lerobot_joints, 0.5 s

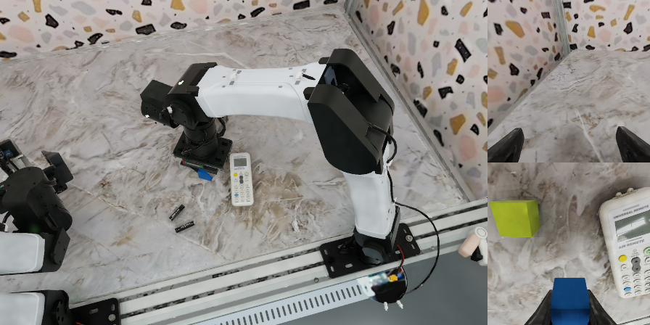R joints 50 114 89 -65 -2 81, 237 -13 60, -1 2 -100, -52 -85 -1, 29. L joints -10 83 6 60 -37 -2, 314 351 101, 86 46 -21, 44 -89 -14, 94. Camera -126 -4 698, 49 -12 -86, -25 -97 0
{"right_j1.pos": 49.9, "right_j2.pos": 114.5, "right_j3.pos": 89.2, "right_j4.pos": -65.1, "right_j5.pos": -1.6, "right_j6.pos": 81.5, "right_grip.pos": 31, "left_j1.pos": -10.4, "left_j2.pos": 82.6, "left_j3.pos": 6.3, "left_j4.pos": 60.2, "left_j5.pos": -37.4, "left_j6.pos": -1.6, "left_grip.pos": 100}

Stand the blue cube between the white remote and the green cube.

{"right_j1.pos": 52.0, "right_j2.pos": 118.4, "right_j3.pos": 90.1, "right_j4.pos": -62.8, "right_j5.pos": -1.6, "right_j6.pos": 83.6, "right_grip.pos": 25, "left_j1.pos": -10.4, "left_j2.pos": 82.6, "left_j3.pos": 6.3, "left_j4.pos": 60.2, "left_j5.pos": -37.4, "left_j6.pos": -1.6, "left_grip.pos": 100}
